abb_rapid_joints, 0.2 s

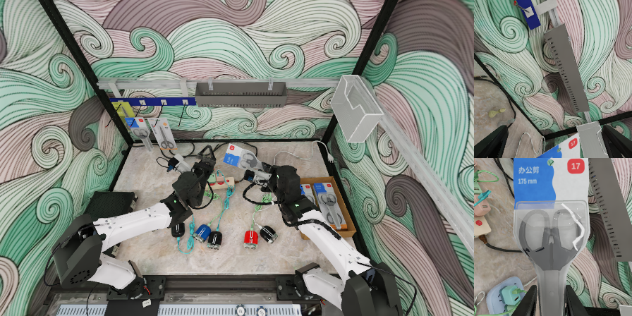R joints 21 66 44 4 0 -62, 365 -161 253, 88 36 -31, 43 -34 84, 29. L joints -47 87 52 37 -41 -66, 383 57 305, 99 -11 2, -6 -38 92, 95. Camera -108 -69 883, 64 1 -77, 0 -100 -1
T_ROB_R: MoveAbsJ [20.8,66.1,44.0,3.9,-0.4,-61.7], vmax, fine, tool0;
T_ROB_R: g_MoveTo 28.7;
T_ROB_L: MoveAbsJ [-47.5,86.6,52.1,36.5,-40.8,-65.8], vmax, fine, tool0;
T_ROB_L: g_MoveTo 95.1;

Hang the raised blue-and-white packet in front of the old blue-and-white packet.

T_ROB_R: MoveAbsJ [25.2,73.3,42.8,24.7,1.9,-66.7], vmax, fine, tool0;
T_ROB_R: g_MoveTo 22.9;
T_ROB_L: MoveAbsJ [-47.3,90.6,56.8,35.9,-44.3,-69.7], vmax, fine, tool0;
T_ROB_L: g_MoveTo 96.0;
